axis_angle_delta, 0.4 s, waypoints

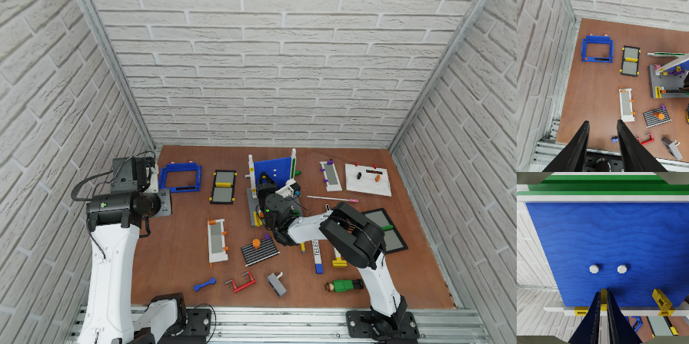R 440 48 166, 99 17 1, 1 -5 -100, 7. L 248 338 290, 55 7 -83, 14 -99 1, 36. Camera -121 68 897, 62 0 -78, 1 -100 1

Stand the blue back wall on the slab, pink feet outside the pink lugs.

right position: 0.2 -0.5 -0.8; rotation: 0.95 0.23 -0.21 3.4; gripper: 0.0
left rotation: -0.14 0.99 0.00 0.1; gripper: 3.6
